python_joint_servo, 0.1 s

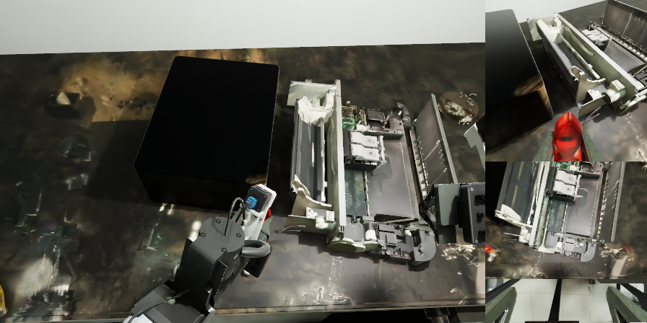R joints -13 76 97 -83 -6 -11, 275 -275 302, 48 0 -88, 0 -100 0, 92. L joints -37 78 40 11 -1 -1, 331 -18 158, 72 -52 -46, -58 -81 0, 26. Camera 100 24 699, 55 -2 -83, -4 -100 0
right.servo_j([-0.229, 1.334, 1.701, -1.449, -0.107, -0.201])
right.gripper.move(0.092)
left.servo_j([-0.652, 1.368, 0.706, 0.190, -0.026, -0.015])
left.gripper.move(0.026)

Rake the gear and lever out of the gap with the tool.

left.servo_j([-0.656, 1.285, 0.670, 0.158, -0.102, -0.053])
left.gripper.move(0.000)
